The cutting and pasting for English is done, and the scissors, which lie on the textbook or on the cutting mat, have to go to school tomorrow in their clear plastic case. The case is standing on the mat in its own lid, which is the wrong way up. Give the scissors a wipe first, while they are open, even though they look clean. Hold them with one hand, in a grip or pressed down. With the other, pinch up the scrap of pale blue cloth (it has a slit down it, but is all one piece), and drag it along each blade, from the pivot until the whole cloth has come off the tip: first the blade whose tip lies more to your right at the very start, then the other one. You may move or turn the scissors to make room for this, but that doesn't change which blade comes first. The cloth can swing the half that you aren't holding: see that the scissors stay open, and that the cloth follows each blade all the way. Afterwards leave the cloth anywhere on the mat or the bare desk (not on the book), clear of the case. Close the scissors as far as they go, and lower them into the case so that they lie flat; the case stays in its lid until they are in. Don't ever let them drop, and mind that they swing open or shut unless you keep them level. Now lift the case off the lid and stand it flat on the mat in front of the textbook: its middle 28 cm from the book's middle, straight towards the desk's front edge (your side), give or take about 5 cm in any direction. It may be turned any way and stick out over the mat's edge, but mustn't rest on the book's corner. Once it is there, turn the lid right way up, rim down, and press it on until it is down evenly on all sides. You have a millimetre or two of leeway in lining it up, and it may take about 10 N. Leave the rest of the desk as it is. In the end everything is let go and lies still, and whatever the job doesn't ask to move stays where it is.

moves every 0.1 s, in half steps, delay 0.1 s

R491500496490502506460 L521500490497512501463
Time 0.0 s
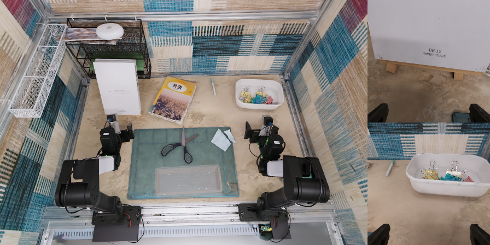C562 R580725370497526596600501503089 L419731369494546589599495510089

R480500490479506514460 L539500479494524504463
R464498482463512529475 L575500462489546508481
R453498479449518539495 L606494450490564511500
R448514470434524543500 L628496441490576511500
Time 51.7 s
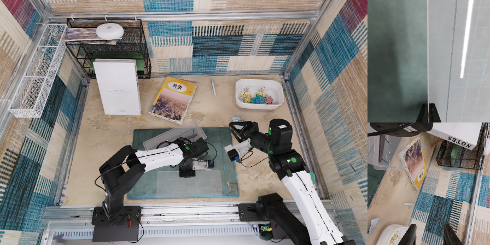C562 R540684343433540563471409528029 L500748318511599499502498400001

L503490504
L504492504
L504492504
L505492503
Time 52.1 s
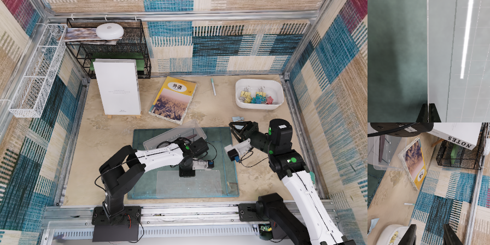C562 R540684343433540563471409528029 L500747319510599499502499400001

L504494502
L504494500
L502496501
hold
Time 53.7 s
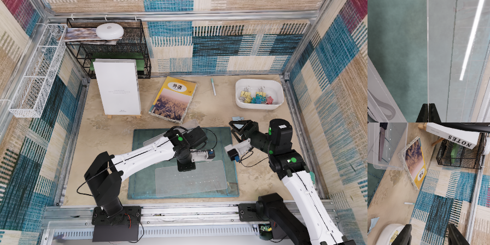C562 R540684343434540563471409528040 L499723320517599499515497401001

R430522429494492495500 L440472504466440492499
R415540411490494493500 L444474501464440491499
R410558403488498492500 L444476501463440488499
R417566411490506493500 L445476499463440488499
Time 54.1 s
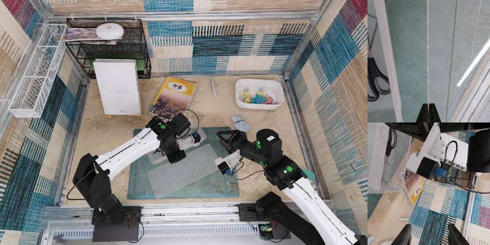C562 R525683329426540554467408523040 L489717324524597494544484412001

R422560423495514497500 L446474500462440486499
R420550433503518504500 L447474498462442486499
R428538466504522509500 L458480495466450487499
R434528494505524512500 L469484491470460489499
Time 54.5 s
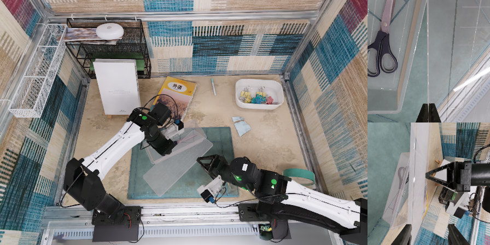C562 R508693309423545544460411522040 L479711328533594491567470432001

R448516532506524514500 L487494485478476491499
R452512543506518514500 L499500484483486494499
R462506539504512513500 L505504485487494496499
R468504533503508513500 L504506488488496496499
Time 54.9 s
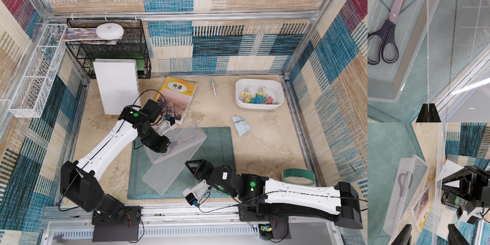C562 R499699310426545550461411524040 L476709328538592489574463443001

R480500521504506511500 L501508489490496497499
R489496513502502510500 L503508490492496498499
R495496506503502508500 L500508491491498500499
R499498506502502505500 L501506494493498501499
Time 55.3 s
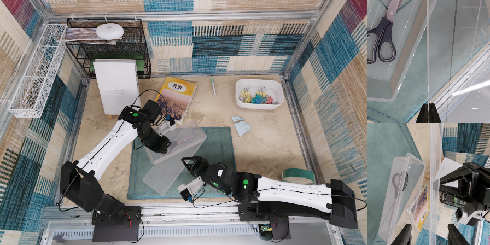C562 R496699313426543552465410524040 L476709327539591488574461445001

R498502504 L500506496
R500504504 L500506500
R501506503 L500506500
R501508503 L500506500
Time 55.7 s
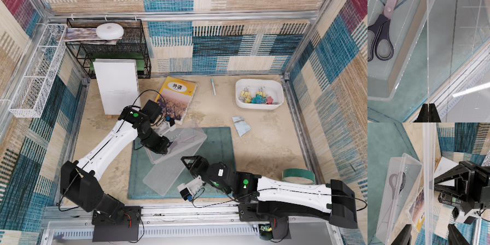C562 R496698314426541553467409523040 L476709327540591486574460447001

R502504501 L499506502
L499506502
hold
hold
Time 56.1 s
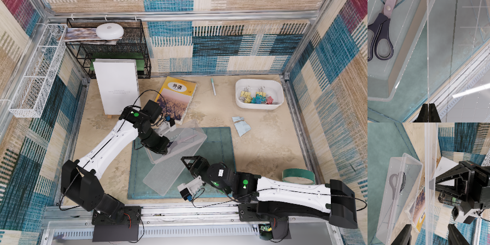C562 R496699314425541553467409523040 L476710327539591486575460447001

hold
hold
R500502500500500500460
R500502500500500500460
R500502500500500500484
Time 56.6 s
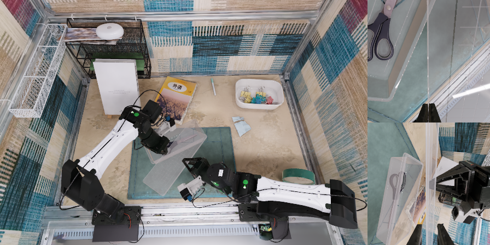C562 R496699314425541553467409523011 L476710327539591485575459447001

R500500500500500500495
R500500500500500500494
R500500500500500500494
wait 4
L500498500503500499540
L500498500503500499540
L500500500503500499540
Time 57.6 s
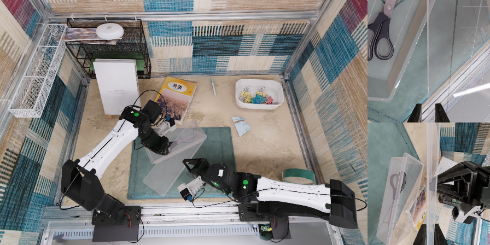C562 R496699314426541553466409523006 L476710327539591485575459447027

L500500500503500499524
L500500500502500501516
L500498500502500501505
hold
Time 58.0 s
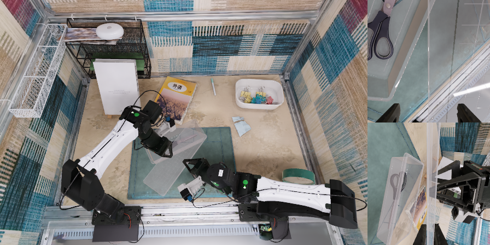C562 R496699314426541553466409523006 L476710326539591485575459448062

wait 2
L491478504
L483462507
L455446527507484508500
L427442544510470516500
R499488502489508513494 L399456559513448529500
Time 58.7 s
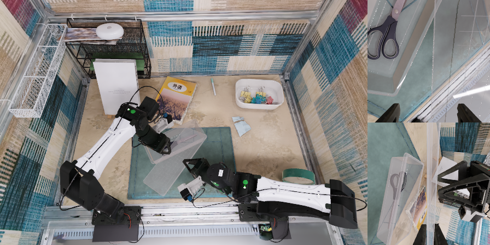C562 R496699314426541553466409523006 L473705330539592489578462450063

R500480504479516525494 L385466565513434536500
R498462508457530546494 L380476570516426539500
R498444513444542563494 L377478575518420540500
R497426514432552578494 L377476580522416540500
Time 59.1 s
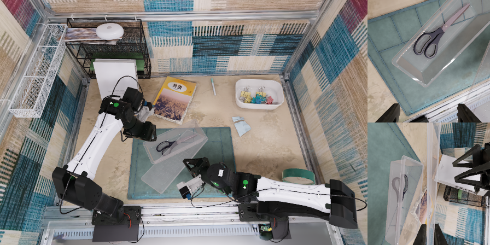C562 R496699314426540554478410537006 L457701340524597507594478476063

R496410516429556588494 L376474583526414538500
R496406516427558593494 L394478574524426532500
R497410514424558594494 L411484567521436526500
R499418515423556596494 L445492548513460518500
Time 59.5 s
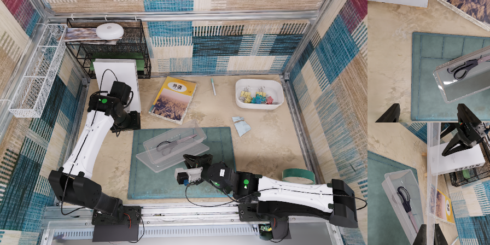C562 R496691316428533561522428565006 L440697350502597522599495513063

R502428514423554596494 L470500534507476513500
R502446514424552594494 L484502523504488509500
R502454514424550594494 L490500520504492506500
R500456513427548597494 L493500519503496504500
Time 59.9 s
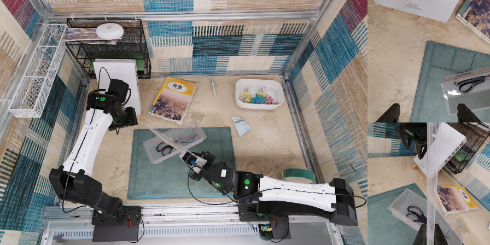C562 R496683318432526569563473573006 L436696353495597525597499525063

R500456513428548600494 L494500517
R500462513430546604494 L496500513
R499466515433546607494 L496500509
R501474516436546611494 L497500505
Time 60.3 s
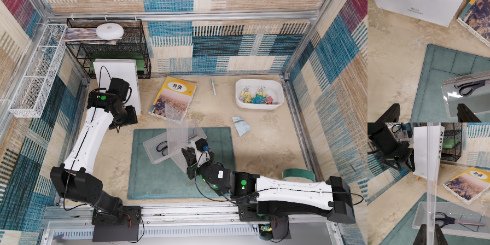C562 R495681320438523575578528556006 L435697354493596526597500526063

R500480513436544611494
R503490513438542610494
R505500512440542606494
R505520512446538594494
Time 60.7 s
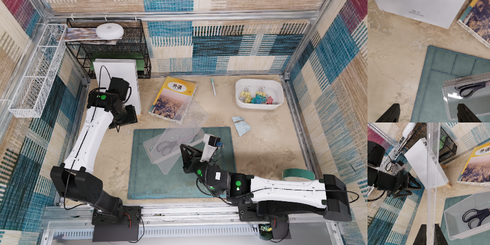C562 R495679322444517581558578524006 L435696355493596526597500526063

R504538513451534585494
R506564514462528568494
R505580516470522556494
R504598518479516541494
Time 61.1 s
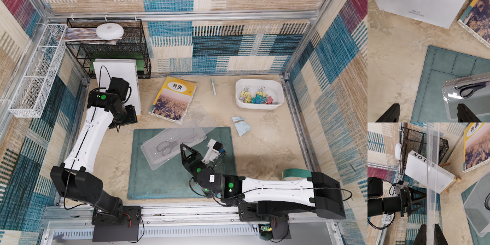C562 R494686324451516585526597496006 L435697355493596526596500526063

R504604520487512531494
R504602520495510524494
R498594517498506521494
R496572512501502521494
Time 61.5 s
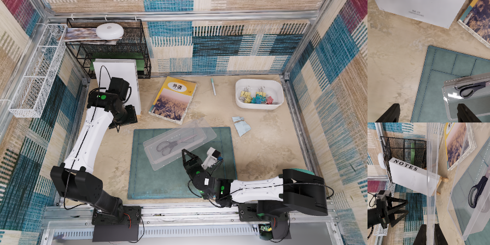C562 R495707327455520587516598487006 L435697355493596526596500526063

R495552506501502521494
R495532502504500520494
R496526500504500515494
R500520500504500511494
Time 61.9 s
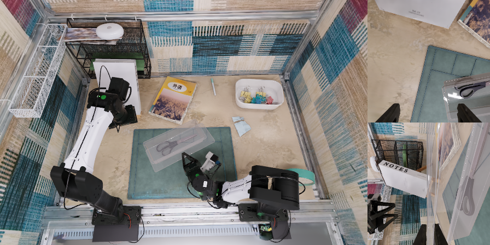C562 R494719328455518587511598486006 L435697355493596526596500526063

R503514499502500505494
R503506499
R503504499
R504508500
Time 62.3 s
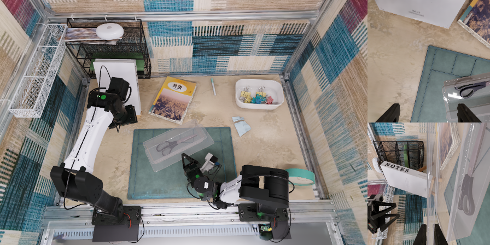C562 R494720328454515588506599487006 L435697355493596526596500526063

R505512498
R505512498
R505514498
R504512497
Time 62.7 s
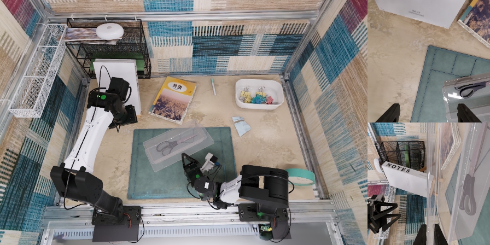C562 R494720328454514588506599487006 L435697355493596526596500526063

R503508499
hold
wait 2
L521502490
L543506481
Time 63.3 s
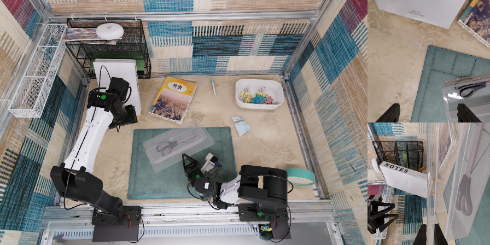C562 R495721328454515588507599486006 L435697355493596526596500526063

L581512464
L606518448497498501500
L615518439497494501500
L611514439499490502500
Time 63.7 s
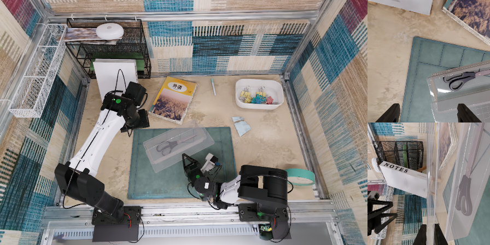C562 R495721328454515588507599487006 L450699350495597525598499522063

L605516438500486504500
L602522439499486506500
L605526443499484506500
L606520445504484506500
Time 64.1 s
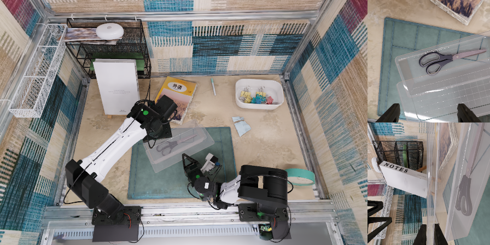C562 R495721328454515588508599487006 L472701341496597525598499520063

L584512457504484504500
L562508466506486505500
L522502482504486506500
L499500493503488508500
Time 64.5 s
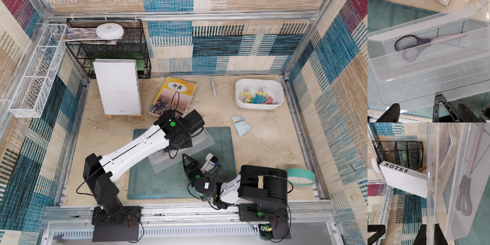C562 R495721328454515588508599487006 L489704333496597526597498522063

L486498497503492508500
L484498496503496508500
L484500496503498508500
L485500495500498509500
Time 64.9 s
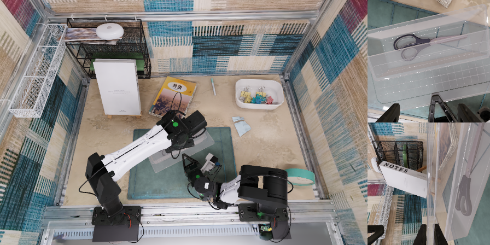C562 R495722328454515588508599487006 L489704334495596527597498526063

L487500496501498507500
L491500496
L496500498
hold
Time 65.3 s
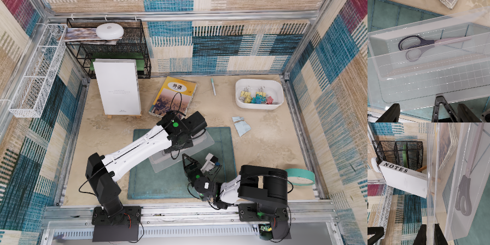C562 R495722328454515588508599487006 L488704333492596527596501527063

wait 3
R498502508
R495502515
R489504530
R482500540
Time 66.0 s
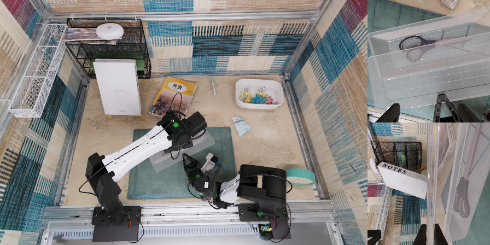C562 R495723329455517588509599486006 L487704333491596527596501527063

R475496546
R470490547504496506494
R469490545504496506494
R467486544504496509494
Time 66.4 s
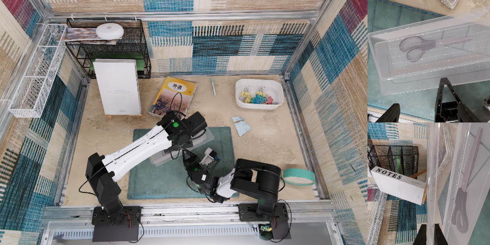C562 R494726337457518588512598485006 L487704333491596527596501527063

R468486533504496509494
R470486523504496509494
R474488512504496509494
R476488504503496508494
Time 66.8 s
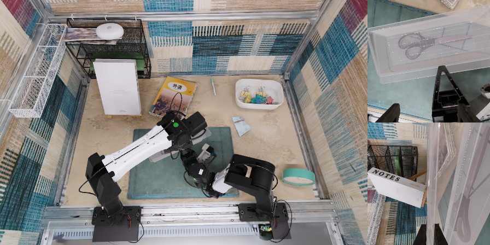C562 R492727341457518588511598485006 L487704333491596527596501527063

R479488501503496508494
R480488499503496508494
R482488500503498508494
R484488501503498508494
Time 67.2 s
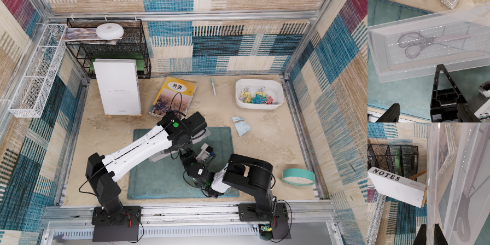C562 R491727342457517588511598486006 L487704333491596527596501527063

R484488501501498507494
R484488501501498507494
R484488501501498507494
R487488500501498507494
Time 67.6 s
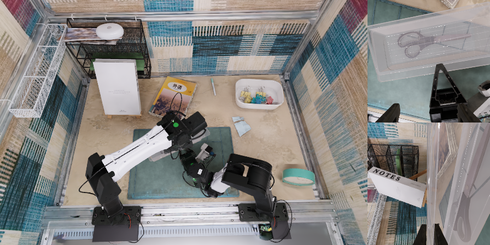C562 R490727342457517589511599486006 L487704333491596527596501527063

R492492498500498504494
R495494497
R495494497
R495494497
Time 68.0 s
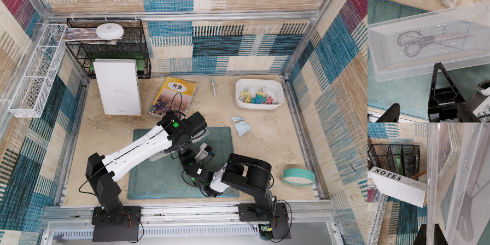C562 R490727342456516589510599487006 L487704333491596527596501527063

R496494498
R498496499
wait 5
R500494500
R500492500
R500488500
R500482500
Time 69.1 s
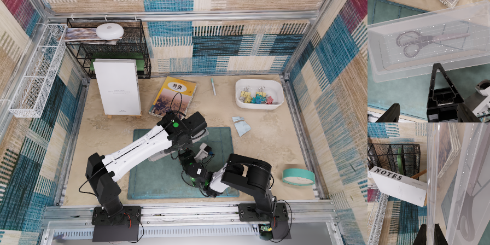C562 R489726342456516588509599486006 L487704333491596527596501527063

R498482504
R499486506
R499496511
R501500512
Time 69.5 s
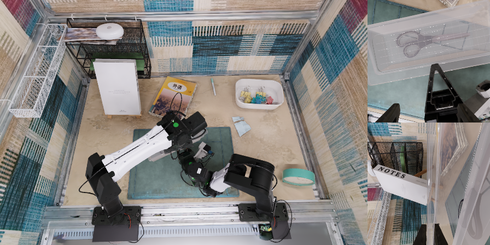C562 R488724342454515588507599487006 L487704333491596527596501527063

R503500517
R503502517
R504504520
R505506521
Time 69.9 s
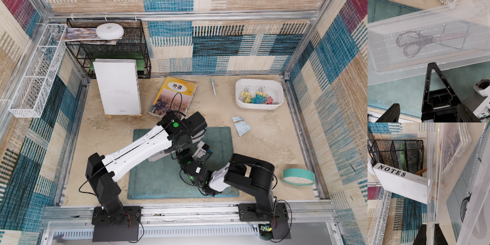C562 R486723342453515587507599487006 L487704333491596527596501527063

R504508518
R504512513500504496494
R504516509498504495494
R504520506499504493494
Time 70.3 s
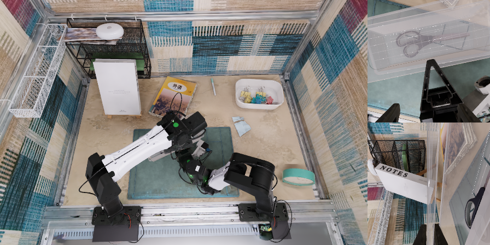C562 R485722343453514587505599487006 L487704333491596527596501527063

R504522506499504493494
R504524506499504493494
R504522504499504493494
R504518504498504495494
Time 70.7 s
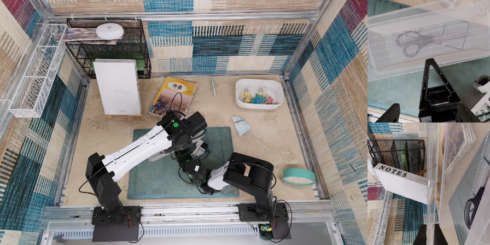C562 R485722344453514587506599487006 L487704333491596527596501527063

R504516504500504496494
R506516505500504496494
R507518504498504495494
R507516504500504496494
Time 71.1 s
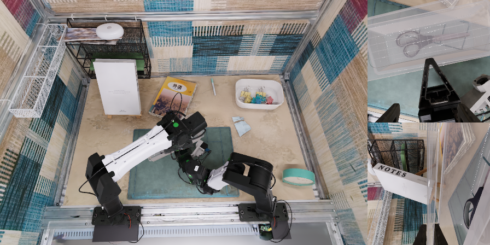C562 R485723344453514587506599487006 L487704333491596527596501527063

R507514504500504496494
R507514504500504496494
R505506503
R505502503
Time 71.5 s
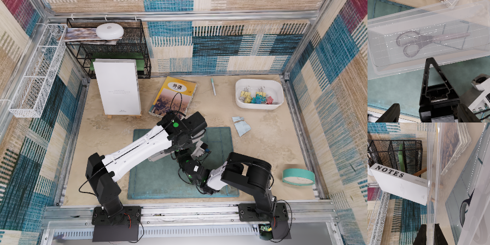C562 R485724344454515588508599487006 L487704333491596527596501527063

R504500502
hold
hold
hold
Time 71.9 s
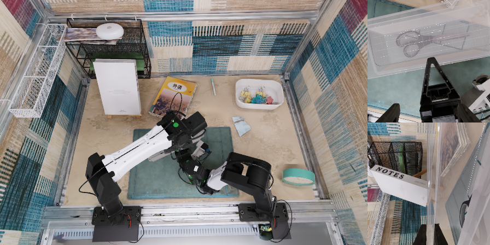C562 R485724344455515588508599487006 L487704333491596527596501527063

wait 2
R500502500
R498504499
R496504498
R497504496
R497502496
R496502496499502502494
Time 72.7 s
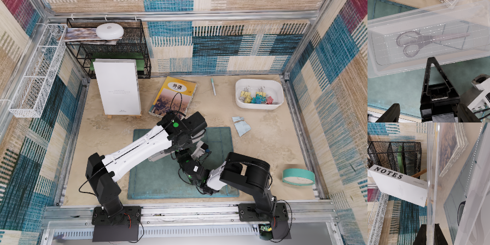C562 R486725344455516588508599487006 L487704333491596527596501527063

R494502495
R494500495
R495500497
R496498500
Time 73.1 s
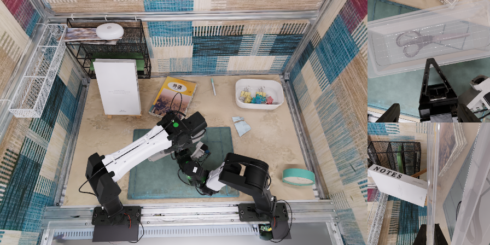C562 R485726343456516588509599487006 L487704333491596527596501527063

R496498500
R496498500
R496498498
R496498498
hold
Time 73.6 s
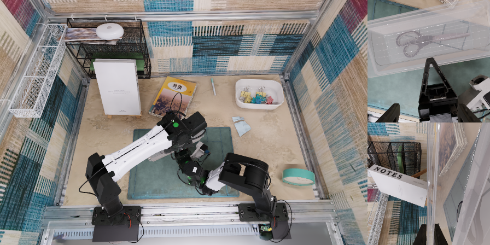C562 R485726343456515589508599487006 L487704333491596527596501527063

hold
hold
hold
hold
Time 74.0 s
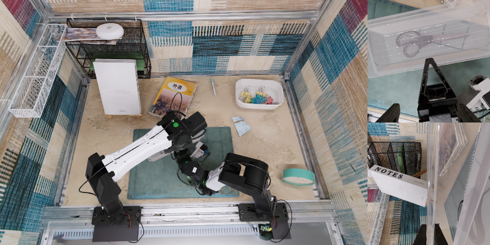C562 R485726343456515589507599487006 L487704333491596527596501527063

R500502500
R500504500
R501506498
R501508498
R501508498
R501506498
R501504498
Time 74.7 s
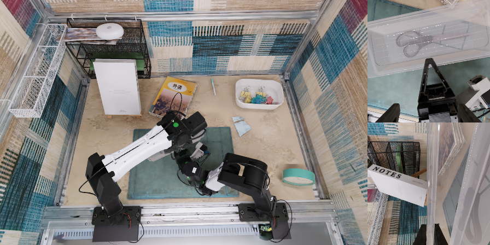C562 R485727343456516588508599486006 L487704333491596527596501527063

R500504500
R500504500
R502502501
R502502501
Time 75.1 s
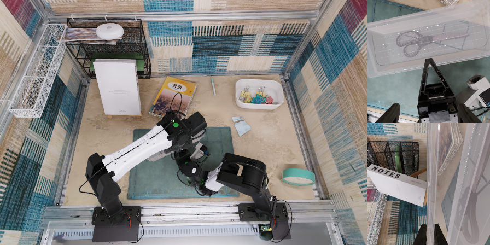C562 R485728343456516588508599486006 L487704333491596527596501527063

R502502501
hold
hold
hold
